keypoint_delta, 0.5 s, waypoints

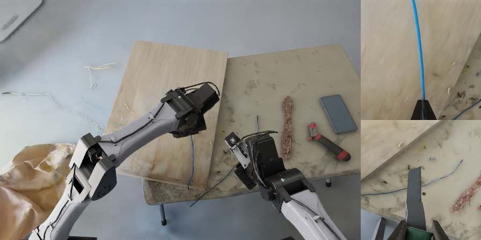R 196 777 254, -2 86 51, 76 -32 57, 31. L 28 821 380, 10 97 24, 97 -14 20, 2. Camera 904, 0 89 45, 100 0 0

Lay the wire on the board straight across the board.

R500500499523490518476511483 L459453508474493530490495518
